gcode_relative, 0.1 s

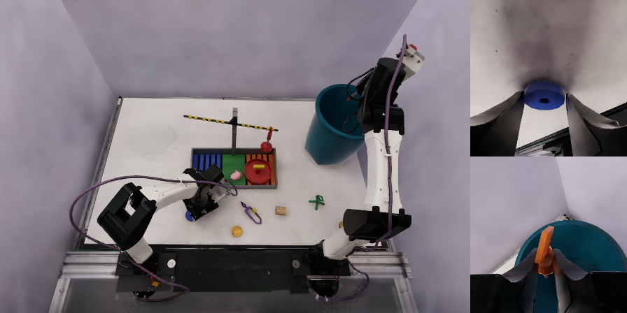R 469 -409 432, 84 -50 -23, -54 -79 -29, 15. L 182 156 18, -1 1 -100, -82 -57 0, 46. Camera -116 20 987, 49 -2 -87, 0 -100 2

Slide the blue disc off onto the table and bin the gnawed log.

T1 G91 G1 X-0.4 Y-0.2 Z0.0 A0.2 B0.1 C-0.1 S0.0
T2 G91 G1 X0.0 Y0.0 Z0.0 A0.0 B0.0 C0.0 S0.3
